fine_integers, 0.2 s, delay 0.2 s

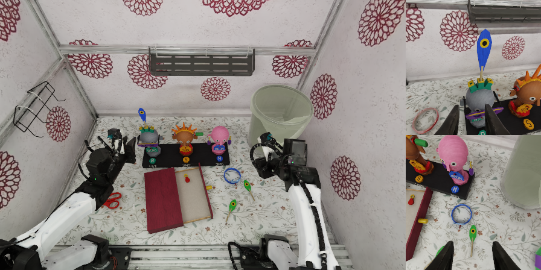R 283 -286 228, 65 25 -72, 35 -94 -2, 46. L 366 219 259, 98 -17 -13, -17 -99 -1, 29. Camera -134 -58 887, 64 -1 -77, -1 -100 1
28279,-28626,22753,-27383,-4810,-11058,4617,36598,21881,25881,22759,-2095,20015,2944

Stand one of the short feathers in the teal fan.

26917,-28880,18445,-29099,-4771,-7617,2617,31452,24868,27154,23339,-4541,16678,3006
